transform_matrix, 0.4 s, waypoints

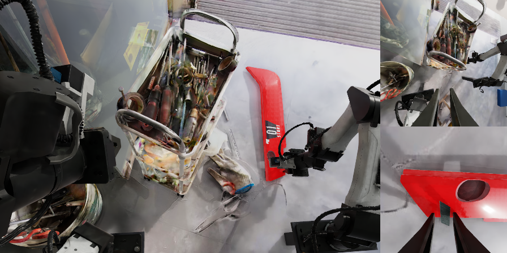R 262 -326 23, 9 26 -96, 100 -4 8, 33. L 150 209 650, 50 -32 -81, -11 -95 31, 19. Camera 0 106 1044, 41 -6 -91, -6 -100 4
right matrix: 0.020 0.995 0.093 0.262 0.966 -0.044 0.256 -0.326 0.259 0.084 -0.962 0.023; gripper: 0.033
left matrix: 0.861 -0.111 0.497 0.150 0.062 -0.946 -0.319 0.209 0.505 0.305 -0.807 0.650; gripper: 0.019

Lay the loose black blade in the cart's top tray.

right matrix: 0.014 0.996 0.088 0.262 0.966 -0.036 0.256 -0.325 0.258 0.082 -0.963 0.019; gripper: 0.007
left matrix: 0.824 -0.179 0.538 0.254 -0.052 -0.969 -0.243 0.146 0.564 0.172 -0.807 0.663
